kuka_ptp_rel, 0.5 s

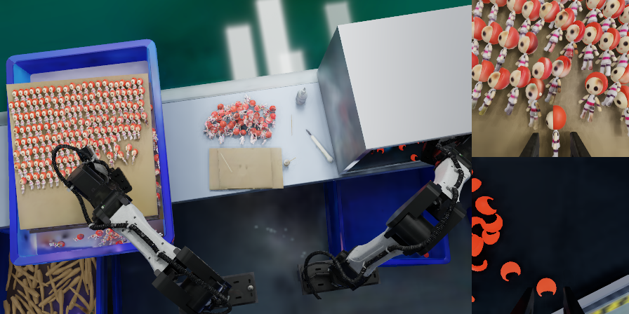R joints -52 112 69 -22 -12 -23, 296 -492 30, 42 -20 -89, -45 -90 -1, 26. L joints 40 92 65 -33 10 15, 323 398 130, 50 19 -84, 38 -92 2, 27. Camera 29 110 1413, 23 -3 -97, -15 -99 0

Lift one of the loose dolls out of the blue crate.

R: PTP_REL {A1 0.20, A2 1.21, A3 0.52, A4 -0.58, A5 -0.54, A6 -2.03}
R: GRIP(25.0)
L: PTP_REL {A1 0.16, A2 -0.19, A3 0.37, A4 -0.59, A5 -0.12, A6 0.08}
L: GRIP(0.0)
